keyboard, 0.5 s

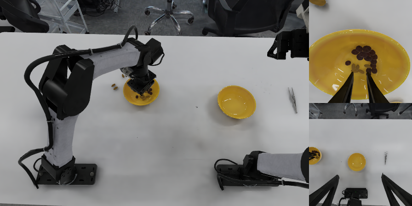R 361 392 355, -1 88 47, 100 1 -1, 92. L -50 677 410, 3 100 2, 66 -3 75, 26. Camera 715, -1 89 46, 100 1 0

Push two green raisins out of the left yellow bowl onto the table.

L> f1 x1
